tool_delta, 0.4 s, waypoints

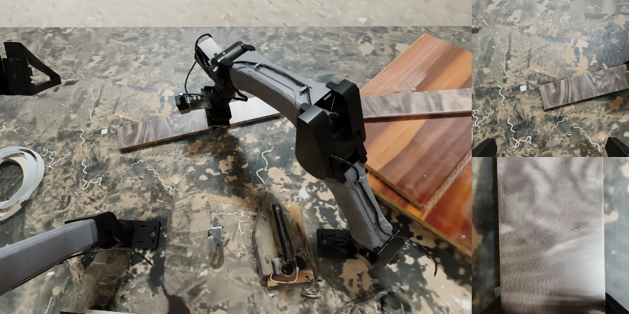R -100 549 299, -41 91 -7, -21 -2 98, 76. L -362 259 220, 2 88 48, 100 -1 -2, 92. Camera 566, -3 96 29, 100 3 0

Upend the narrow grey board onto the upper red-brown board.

R477474489501475502497 L500500500
